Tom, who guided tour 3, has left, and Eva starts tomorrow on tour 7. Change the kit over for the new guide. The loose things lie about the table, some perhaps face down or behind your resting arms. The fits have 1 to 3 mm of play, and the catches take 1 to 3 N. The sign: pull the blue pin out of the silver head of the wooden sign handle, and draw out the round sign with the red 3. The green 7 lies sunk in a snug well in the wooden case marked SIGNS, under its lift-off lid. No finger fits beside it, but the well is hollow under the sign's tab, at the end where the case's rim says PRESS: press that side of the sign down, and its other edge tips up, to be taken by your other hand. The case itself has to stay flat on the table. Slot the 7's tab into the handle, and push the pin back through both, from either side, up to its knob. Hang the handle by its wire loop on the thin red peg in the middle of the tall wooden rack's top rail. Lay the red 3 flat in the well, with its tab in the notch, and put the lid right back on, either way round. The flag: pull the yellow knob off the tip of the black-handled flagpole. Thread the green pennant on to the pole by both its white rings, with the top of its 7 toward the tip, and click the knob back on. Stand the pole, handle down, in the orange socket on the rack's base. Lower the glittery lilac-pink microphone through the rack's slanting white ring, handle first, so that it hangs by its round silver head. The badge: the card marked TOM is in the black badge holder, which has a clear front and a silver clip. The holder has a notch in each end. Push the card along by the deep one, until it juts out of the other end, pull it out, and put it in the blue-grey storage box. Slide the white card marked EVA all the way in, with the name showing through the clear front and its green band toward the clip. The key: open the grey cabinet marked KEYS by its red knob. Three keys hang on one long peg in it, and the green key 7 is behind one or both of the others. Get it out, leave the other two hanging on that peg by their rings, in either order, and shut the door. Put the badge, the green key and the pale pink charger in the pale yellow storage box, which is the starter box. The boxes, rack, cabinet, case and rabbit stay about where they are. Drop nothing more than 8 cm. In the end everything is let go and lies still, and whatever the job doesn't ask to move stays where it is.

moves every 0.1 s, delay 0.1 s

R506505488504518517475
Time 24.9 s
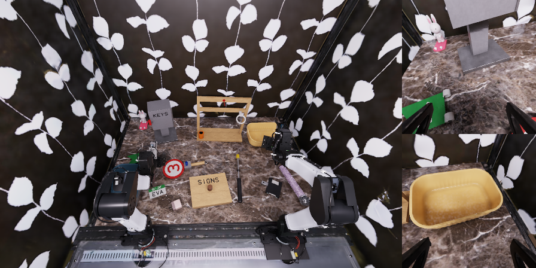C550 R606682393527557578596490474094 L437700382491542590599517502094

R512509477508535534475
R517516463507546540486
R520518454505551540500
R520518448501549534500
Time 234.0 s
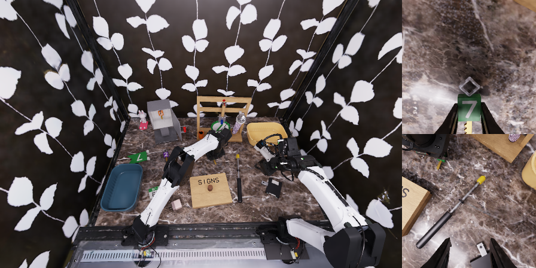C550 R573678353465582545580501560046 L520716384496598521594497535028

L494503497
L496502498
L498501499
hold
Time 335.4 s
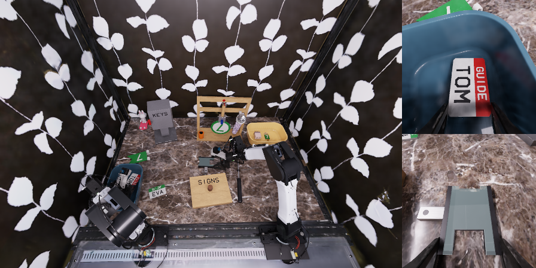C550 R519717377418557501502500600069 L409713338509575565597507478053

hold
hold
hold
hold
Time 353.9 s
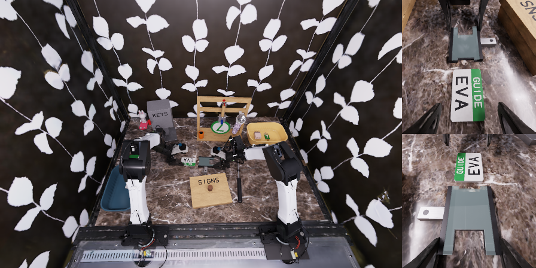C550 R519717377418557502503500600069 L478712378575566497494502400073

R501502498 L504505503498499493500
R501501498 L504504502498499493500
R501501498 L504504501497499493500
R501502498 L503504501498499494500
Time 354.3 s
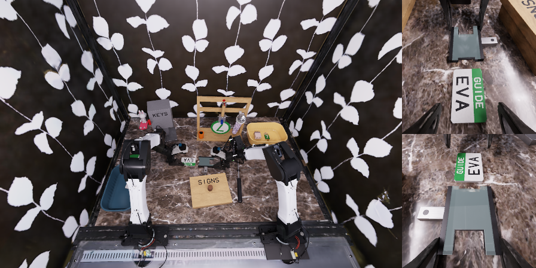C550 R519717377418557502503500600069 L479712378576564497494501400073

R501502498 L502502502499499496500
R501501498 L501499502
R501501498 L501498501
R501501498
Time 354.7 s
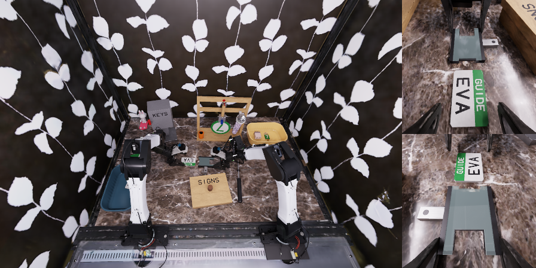C550 R519717377418557502503500600069 L479713378579561497495501400073

R501502498
R501502498
R501501498
R501501498 L499505500
R501502498 L498510501499499500500
R501502498 L498513500
R501501498 L497514500
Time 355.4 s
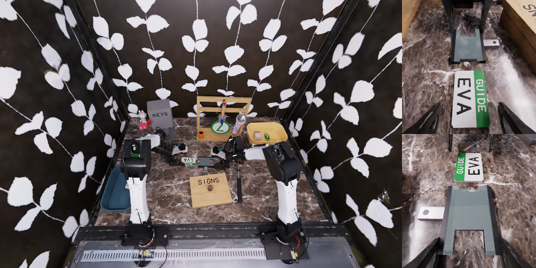C550 R519717377418557502503500600069 L479714379579561497496501400073

R501501498 L498512499
R501501498 L499510499
R501502498 L500507499
R501502498 L500506498
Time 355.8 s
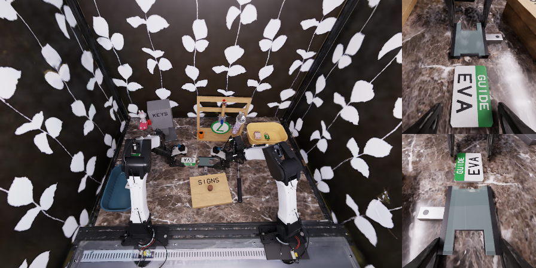C550 R519717377418557502503500600069 L478717379579561497496500400073

R501501498 L500504498
R501501498 L500504497
R501501498 L500503497
R501501498 L500503497
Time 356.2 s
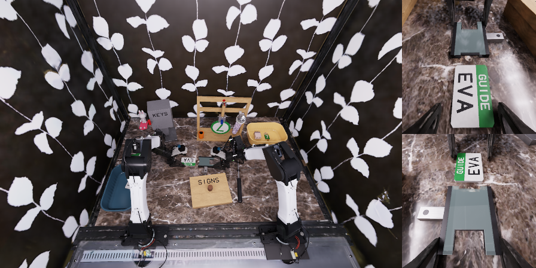C550 R519717377418557502503500600069 L478717379579561498496501400073

R501501498 L500503498
R501501498 L500502498
R501502498
R501501498
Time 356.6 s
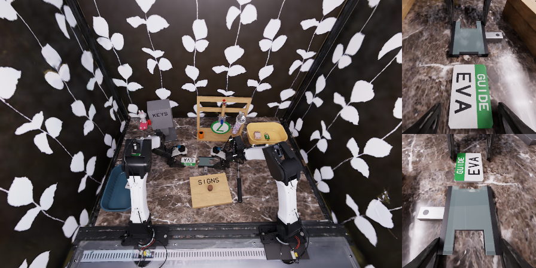C550 R519717377418557502503500600069 L479718379579561497496500400073

R501501498
R501501498
R501501498 L500501500500499501467
R501501498 L500501500500499501467
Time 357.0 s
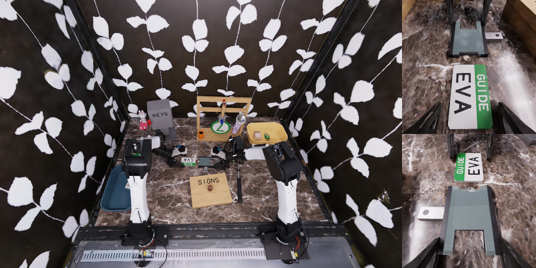C550 R519717377418557502503500600069 L479718379580560497496500400058

R501501498 L499501499500500501483
R501501498 L499501499500500502488
R501502498 L499501499500500502488
R501501498 L499501499500500502488
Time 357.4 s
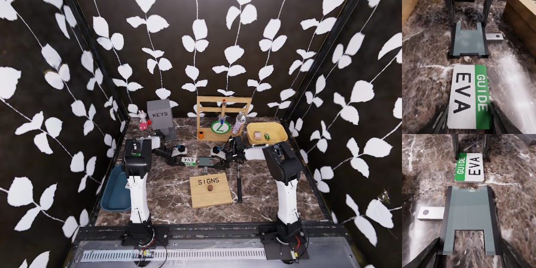C550 R519717377418557502503500600069 L479718379580560498497501400053

R501501498
R501501498
R501502498
R501502498
R501501498
R501501498
R501501498
R501501498
R501501498 L500496499501499502490
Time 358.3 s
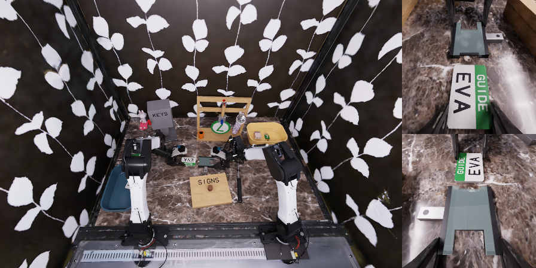C550 R519717377418557502503500600069 L479718379580560498497501400053

R501501498 L500491499502498503490
R501501498 L500488500503498510490
R501501498 L500486503504498515490
R501501498 L499487506504499523490
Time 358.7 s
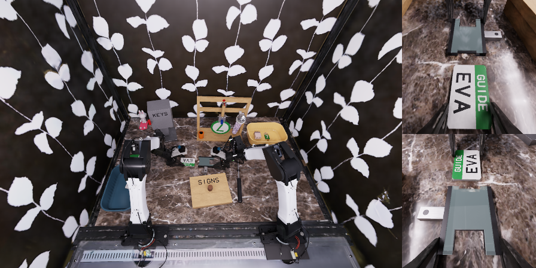C550 R519717377418557502503500600069 L478716377574568500499500400053

L495488507504498528490
L496485507503498528490
L496483507503498527490
L501484506503499518490
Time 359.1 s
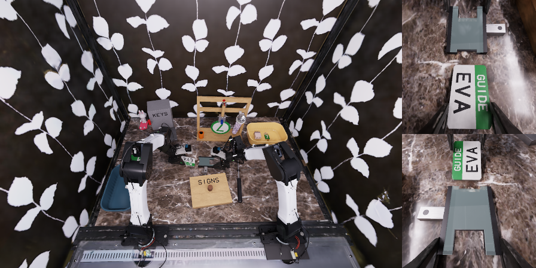C550 R519717377418557502503500600069 L479712377554584500499501400053

L507486506503499510490
L510491505502500503490
L514494505502501498490
L512494505502501497490
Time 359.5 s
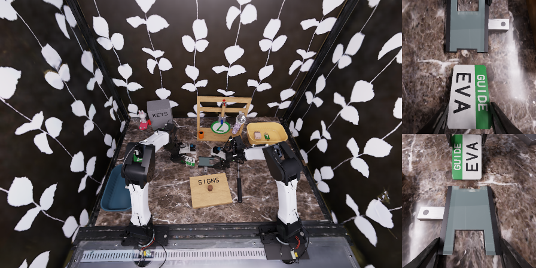C550 R519717377418557502503500600069 L479711377544590501500501400053

L511495506502502496490
L511495506503502496490
L510495506503502496490
L510495506503502496490
L511495506503502496490
L510495505502502496490
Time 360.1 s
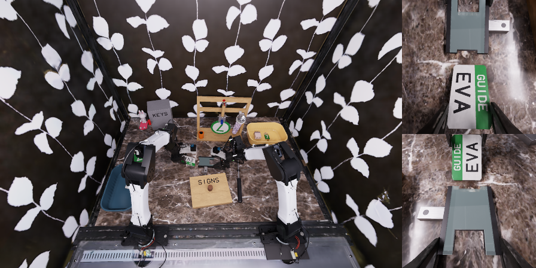C550 R519717377418557502503500600069 L480711377544590501499501400053

L508495506502501496490
L505495507502501496490
L503496506501500497490
L503498503501500497490
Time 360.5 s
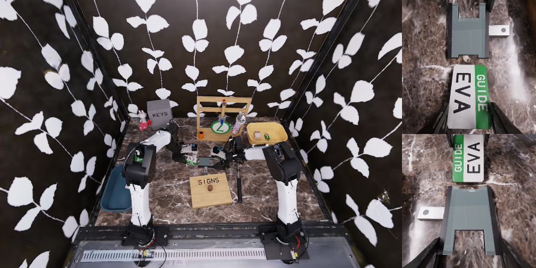C550 R519717377418557502503500600069 L482709379545589502498503400053

hold
hold
L500502498
L499502497
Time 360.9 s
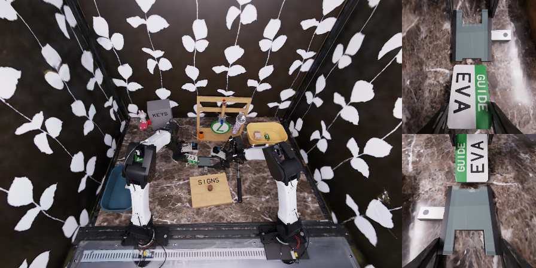C550 R519717377418557502503500600069 L483709379547588503498504400053

L499503497
L499503497
L499503497
L499502498
